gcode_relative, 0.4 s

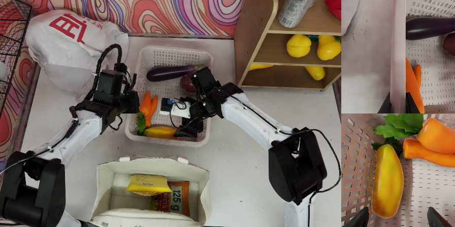R 352 30 68, -9 60 -80, 99 1 -11, 70. L 425 175 92, 55 -27 -79, -8 -96 27, 15. Camera 32 44 905, 39 1 -92, 4 -100 1

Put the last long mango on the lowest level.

T1 G91 G1 X-5.3 Y13.5 Z-19.8 A-0.1 B0.7 C0.3 S71.5
T2 G91 G1 X0.0 Y0.0 Z0.0 A0.0 B0.0 C0.0 S9.4
